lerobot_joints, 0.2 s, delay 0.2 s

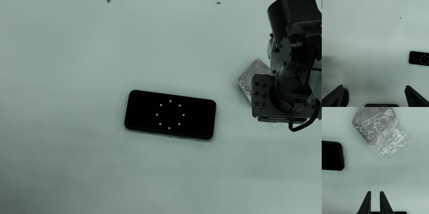R joints 10 93 72 -69 0 10, 281 -182 111, -1 0 -100, 0 -100 0, 15. L joints 14 77 97 -85 6 12, 270 278 308, 45 0 -89, 1 -100 0, 95. Camera 49 -6 790, 33 1 -94, 4 -100 0
{"right_j1.pos": 9.8, "right_j2.pos": 93.4, "right_j3.pos": 71.7, "right_j4.pos": -68.7, "right_j5.pos": 0.4, "right_j6.pos": 9.9, "right_grip.pos": 15, "left_j1.pos": 14.2, "left_j2.pos": 76.7, "left_j3.pos": 97.1, "left_j4.pos": -84.6, "left_j5.pos": 6.3, "left_j6.pos": 11.5, "left_grip.pos": 100}

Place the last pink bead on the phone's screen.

{"right_j1.pos": 9.8, "right_j2.pos": 92.4, "right_j3.pos": 71.0, "right_j4.pos": -69.1, "right_j5.pos": -0.2, "right_j6.pos": 9.7, "right_grip.pos": 16, "left_j1.pos": 14.2, "left_j2.pos": 76.7, "left_j3.pos": 97.1, "left_j4.pos": -84.6, "left_j5.pos": 6.3, "left_j6.pos": 11.5, "left_grip.pos": 100}
